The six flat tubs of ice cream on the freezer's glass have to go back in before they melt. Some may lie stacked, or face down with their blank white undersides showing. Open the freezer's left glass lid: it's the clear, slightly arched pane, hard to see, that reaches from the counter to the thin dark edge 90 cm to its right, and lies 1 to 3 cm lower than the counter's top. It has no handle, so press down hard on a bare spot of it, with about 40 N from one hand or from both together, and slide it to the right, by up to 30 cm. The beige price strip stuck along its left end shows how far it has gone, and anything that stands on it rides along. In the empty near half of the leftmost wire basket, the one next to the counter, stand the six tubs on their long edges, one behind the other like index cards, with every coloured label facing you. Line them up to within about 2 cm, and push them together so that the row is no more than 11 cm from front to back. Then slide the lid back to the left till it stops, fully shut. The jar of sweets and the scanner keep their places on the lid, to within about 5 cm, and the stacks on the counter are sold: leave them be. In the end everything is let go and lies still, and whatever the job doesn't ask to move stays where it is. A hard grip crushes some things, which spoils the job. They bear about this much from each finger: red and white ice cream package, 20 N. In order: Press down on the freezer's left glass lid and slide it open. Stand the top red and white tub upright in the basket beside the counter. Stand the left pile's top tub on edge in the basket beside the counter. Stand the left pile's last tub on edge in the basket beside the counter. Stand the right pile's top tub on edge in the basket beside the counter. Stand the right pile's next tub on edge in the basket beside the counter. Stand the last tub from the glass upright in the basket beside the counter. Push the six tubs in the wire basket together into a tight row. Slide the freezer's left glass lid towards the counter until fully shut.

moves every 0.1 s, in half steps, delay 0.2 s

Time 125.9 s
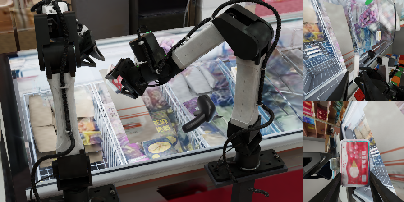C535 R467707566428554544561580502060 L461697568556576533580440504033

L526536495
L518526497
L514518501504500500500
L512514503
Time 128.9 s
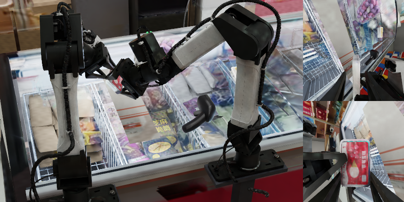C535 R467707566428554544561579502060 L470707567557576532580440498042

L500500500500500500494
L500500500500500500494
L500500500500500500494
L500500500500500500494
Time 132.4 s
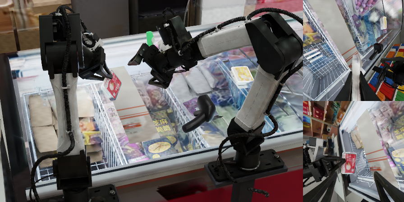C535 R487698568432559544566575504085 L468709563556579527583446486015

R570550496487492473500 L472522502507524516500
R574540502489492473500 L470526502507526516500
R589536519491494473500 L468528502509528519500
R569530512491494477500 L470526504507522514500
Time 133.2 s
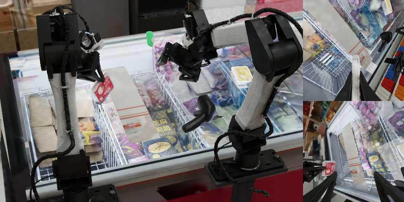C535 R510703579445570545581559507085 L460710562550583525583462459015

R564546506485492477500 L470526500505522514500
R566546506485492477500 L470528500505524516500
R581546517485494475500 L468530500507528518500
R564544508485496479500 L470528502505522514500
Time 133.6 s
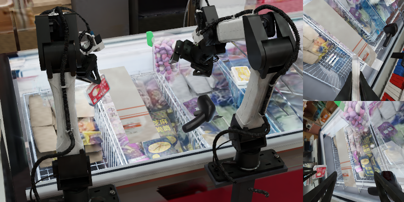C535 R521705585452574547586550508085 L457711561547585524580470449015

R564544506483494479500 L468528502505524514500
R568544506483494477500 L468528500505524514500
R583546517483496475500 L466530498505528516500
R566546506483496479500 L472528500503522514500
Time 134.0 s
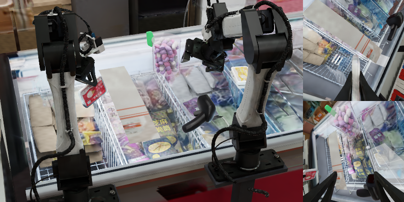C535 R531706591459578548590542510085 L454713561544587524576479438015

R566548504483496479500 L470528498503522514500
R572548506483496477500 L468530498505524516500
R587548515483498473500 L466532496505528518500
R572546506483500479500 L470532496503522514500
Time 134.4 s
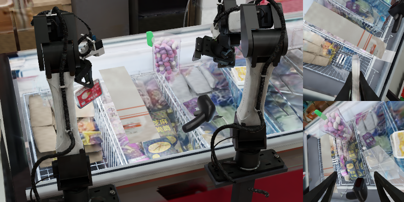C535 R540707597465580549594533512085 L450714561541588524570487429015

R570548504483498477500 L470532496503522516500
R574550504481498477500 L468534498505524516500
R585550513481498475500 L464536498507528518500
R570548504481500481500 L470534498505522514500
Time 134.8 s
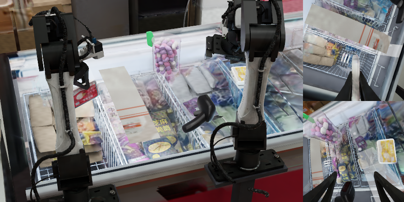C535 R551709603473582550596523513085 L447715561537590524562495422015

R568550502481500481500 L468542498507524516500
R570552504481498481500 L466550502511526519500
R578552508481498481500 L464552502513528521500
R578554506481498481500 L464568502515528521500
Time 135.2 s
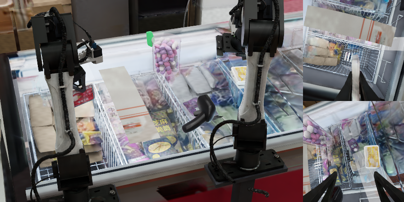C535 R561710609481584551598514513085 L444717561534591524553502415015

R570552504481498483500 L464584500515530521500
R546548493481498489500 L472570502511522517500
R527546483480500493500 L476574505509518513500
R514546473480502497500 L480584503506514508500
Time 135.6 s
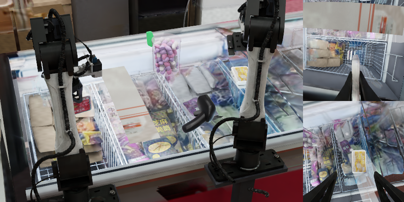C535 R572712615489585552599504515085 L441726559531592524541510409015

R510546472480502501500 L482584499502510506500
R508546472480504501500 L486596491498508504500
R508546472480504501500 L488600493498506504500
R507540474482504501500 L490590495
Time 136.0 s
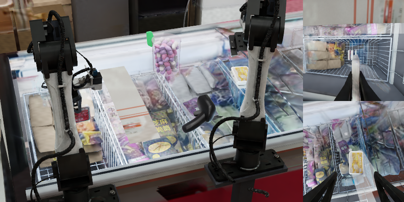C535 R574712616490585552599502516085 L440734558530592525535514407015

R505530478486504501500 L490596491496502504500
R503516484492502502500 L493600490496500502500
R501508490 L492594492
R498506494 L493600488494500502500
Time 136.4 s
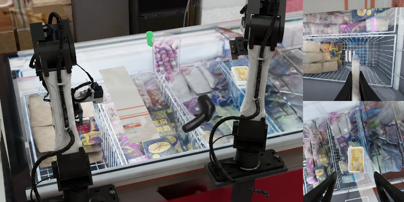C535 R574717613491588546599503515085 L440745557530592524533514407015

R498504496 L493602490494500502500
R498504496 L493596490
R498504498 L495604486494500502500
R498504498 L495606484494500502500
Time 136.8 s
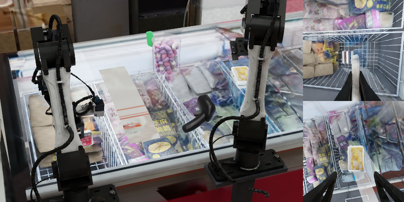C535 R575717613491589545599503514085 L441757555530593522533512406015

R498504496 L495602488494500502500
R498504496 L495606486494500502500
R498504498 L495606488494500502500
L492596492
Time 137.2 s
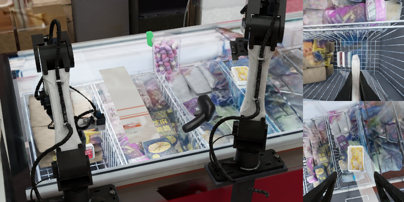C535 R575717612491589545599503514085 L441770553531593520533509406015

L490598497496500502500
L488598507
L487590511500500502500
L490590501496500502500
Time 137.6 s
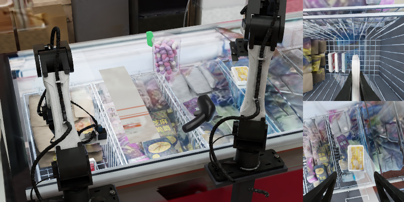C535 R575718612491589544599503514085 L442783551532593517533506406015

L492586496494500502500
L492574494
L495568488494500502500
L495562486494500502500
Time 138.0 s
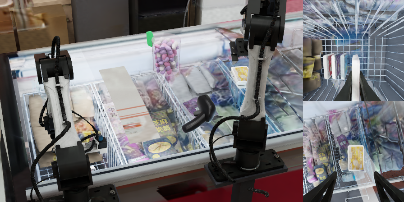C535 R575718612491589544599503514085 L441794553532593517533506406015

L495552488
L495550486494500502500
L495550484494500502500
L495552484494500502500
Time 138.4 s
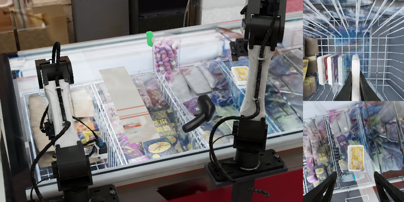C535 R575718612491589544599503514085 L441799553532593517533505406015

L495546482494500502500
L497544480492500502500
L495544482494500502500
L495548484494500502500
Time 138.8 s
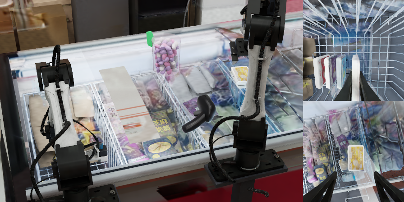C535 R575718612491589544599503514085 L441802553532593516533505406015

L497550480492500500500
L497544478492500500500
L497536478492500500500
L497530476492500502500
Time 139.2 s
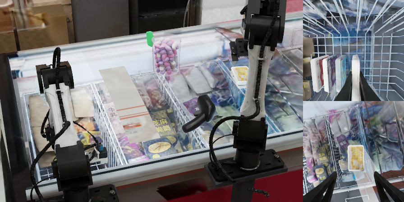C535 R575718612491589544599503514085 L441805554532593516533505406015

L497530478494502502500
L497530478494500502500
L497530478494500500500
L497526480494500500500
L497518486
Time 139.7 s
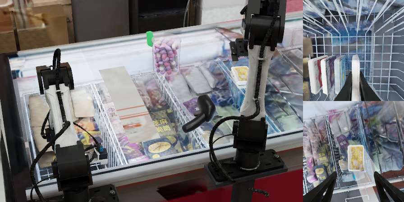C535 R575718612491589544599503514085 L441806553532593516533505406015

L496506496
hold
hold
hold
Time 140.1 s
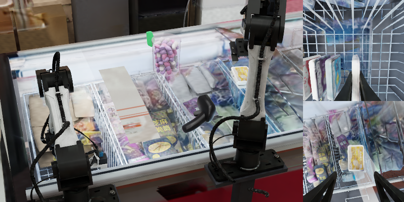C535 R575718612491589544599503514085 L441809551532594514533503406015

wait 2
R502512502 L498502506
R504524502 L495504512
R504542502 L495504518
R504554502502498500500 L495506512
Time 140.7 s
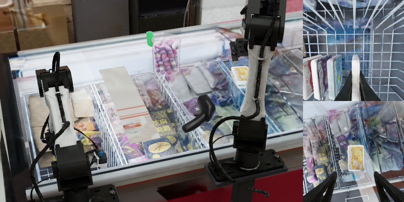C535 R575718612491589544599503514085 L440809552531594515533504406015

R506556502 L500508504492500498500
R508548506 L500510498492500498500
R507532512506498498500 L502510492490500497500
R509524515506498498500 L505506486492500498500
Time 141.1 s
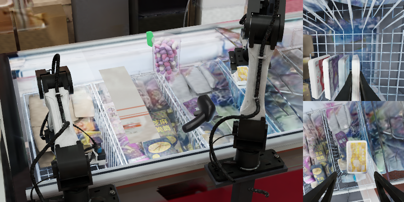C535 R574727610490590542599504514085 L438809558531594517533506406015

R509520513506498498500 L505504484492500498500
R508520508 L505504484492500498500
R508518504 L505504484492500498500
R508516506 L505504484494500500500
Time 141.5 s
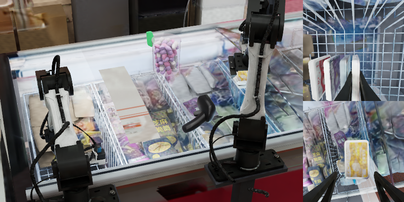C535 R574732611490590543599504514085 L438810558531594516533506406015

R508516508 L505504486
R508518508 L505502488
R508518506 L505502490
R506512504 L505502490
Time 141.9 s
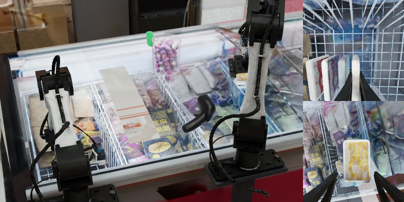C535 R575734612491589544599504514085 L438810558531594515533504406015

R506506502 L504502492
R506504502 L504502492
R506504500 L502502496
R506504500
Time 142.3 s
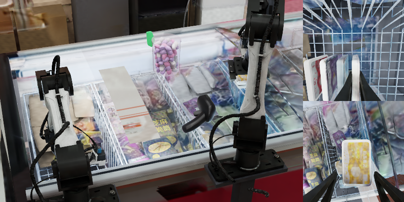C535 R575735612491589544599504514085 L438810557531594514533503406015

R506504500
R504502500
hold
hold
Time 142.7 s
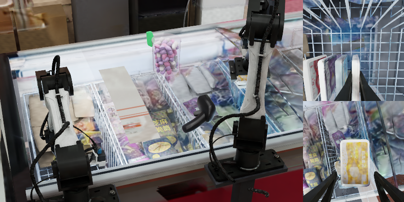C535 R576736612491589544599503514085 L439810556531594514533503406015

hold
hold
R496500500500500502472 L500498502500500500516
R496500500498500502472 L500498502500500500516
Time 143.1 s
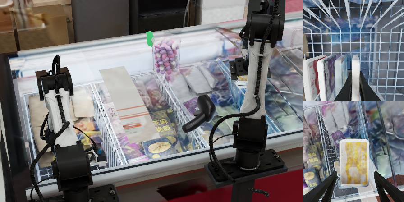C535 R576736612491589545599502515085 L439810556531594514533503406015

R498500500500500502484 L500498502500500500509
hold
L498496506
L497494510504500500500
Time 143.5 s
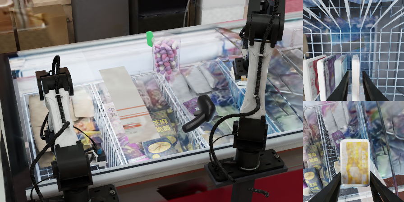C535 R576736612491589545599503515060 L439810556531594513533503406030

R498500500498500502507 L495480518
L493468526508500502500
R496490492494500502500 L495460526508500502500
R493480482490500503500 L495452526508500502500
R493460478488500503500 L493444526508500500500
R493440478488500503500 L490438534510500503500
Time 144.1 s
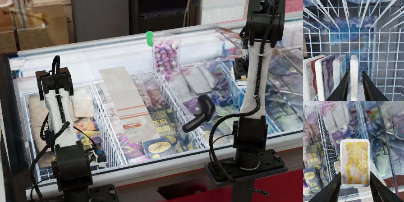C535 R576736612491589544599503515060 L439811555532594512533501406030

R485412483494500504500 L490428534510500503500
R475388489500500506500 L492424528508500500500
R474380499508500504500 L493428524506500500500
R452392499513502511500 L495412524508500500500
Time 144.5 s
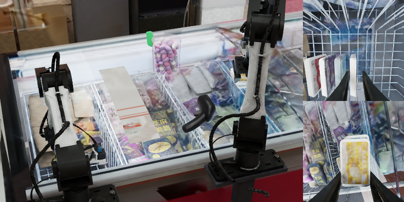C535 R574734609488592537599507515060 L439806555532594512533501406030

R424414492515502515500 L495396522508500500500
R411434485513502519500 L495386520508500502500
R407450473509504521500 L493378526512500503500
R413458471507506520500 L495378522512500503500
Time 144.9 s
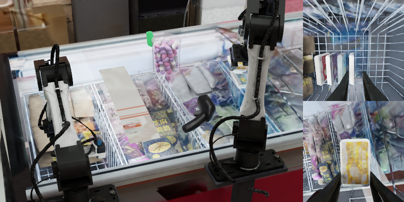C535 R568722609484590541598511515060 L439798554532594511533500406030

R417456471509508521500 L497380512512500503500
R437454484511506515500 L497404512510500503500
R437452488513506515500 L500404508510500503500
R432452490515506517500 L500400506508500502500
